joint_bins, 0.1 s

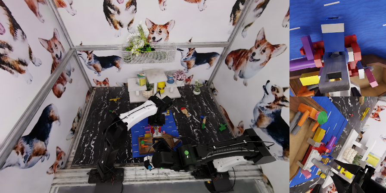R joints 91 79 58 -39 48 -55, 115 14 196, 73 37 -58, 37 50 79, 33. L joints -51 115 103 -75 -1 -45, 253 -1 133, 5 -2 -100, -9 -100 2, 31. Camera -145 74 863, 66 -1 -75, -3 -100 -2

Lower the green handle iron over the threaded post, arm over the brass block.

128 128 128 128 128 128 97 128 128 128 128 128 128 84
